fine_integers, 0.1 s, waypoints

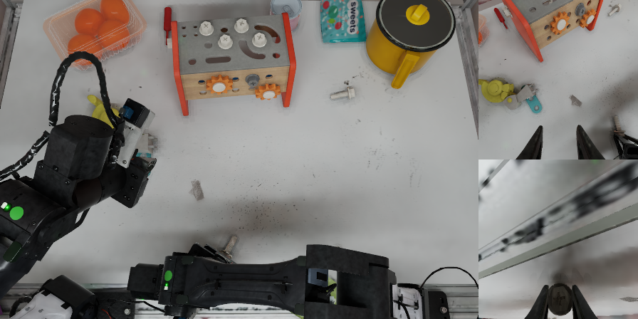R 93 39 22, 31 -21 -93, 54 84 -1, 22. L 238 165 228, 54 -33 -78, -51 -86 1, 32. Camera 12 10 876, 33 -1 -94, 0 -100 1
9253,3939,2192,7739,26584,-1703,2236,23850,16480,22839,27033,-7319,9475,3246

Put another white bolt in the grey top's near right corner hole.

9451,3868,5168,7766,26585,-1643,0,23810,16488,22740,26986,-7389,9596,3213
